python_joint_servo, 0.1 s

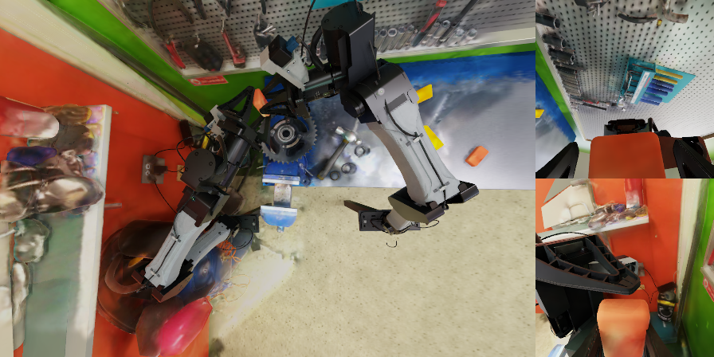R joints 31 115 133 -44 -62 -10, 337 66 422, -10 97 -20, 97 5 -22, 36. L joints -37 69 72 -7 -5 -105, 335 80 420, 85 -52 -6, 19 19 96, 87. Camera 150 -11 826, 5 19 -98, -6 -98 -20
right.servo_j([0.544, 2.003, 2.320, -0.762, -1.084, -0.173])
right.gripper.move(0.036)
left.servo_j([-0.642, 1.204, 1.254, -0.116, -0.095, -1.835])
left.gripper.move(0.087)

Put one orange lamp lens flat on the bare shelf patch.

right.gripper.move(0.022)
left.servo_j([-0.642, 1.204, 1.254, -0.116, -0.092, -1.833])
